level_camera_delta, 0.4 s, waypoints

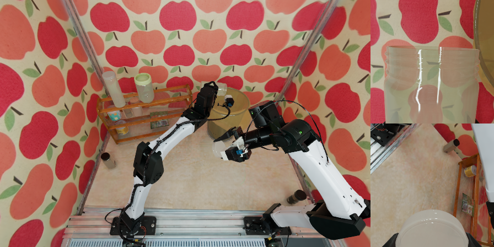R 129 507 317, -77 63 10, -39 -59 70, 63. L 130 503 659, 29 6 96, -8 100 -4, 63. Camera 883, 0 76 65, 100 0 0

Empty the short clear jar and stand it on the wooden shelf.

R500500500500500500485 L456495450487520465484
